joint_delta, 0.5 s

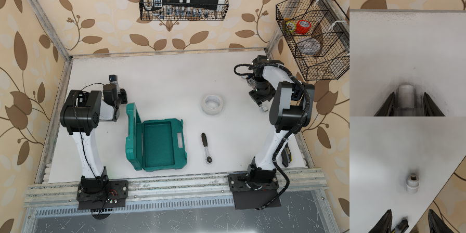R joints -8 111 82 -61 23 -28, 345 -420 77, -5 -38 -92, 35 -87 34, 46. L joints -5 120 47 44 -5 -3, 490 276 20, 87 1 -49, 1 -100 0, 38. Camera -175 31 917, 49 -3 -87, -6 -100 0

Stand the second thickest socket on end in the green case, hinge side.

R500500500500500500501 L500500500500500500485
